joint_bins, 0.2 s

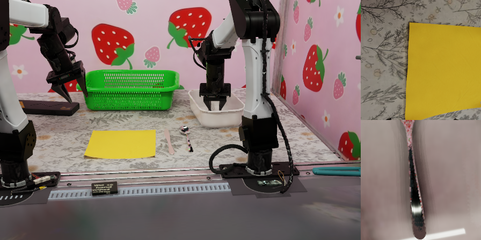R joints 12 100 65 -39 8 22, 359 -253 47, 28 -8 -96, -20 -98 3, 29. L joints -17 78 65 -64 16 -20, 243 182 147, 12 -33 -94, 0 -94 33, 49. Camera -891 -11 514, 92 -9 -37, -10 -100 0

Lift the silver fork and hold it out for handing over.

128 128 127 129 128 128 76 128 128 128 128 128 128 126
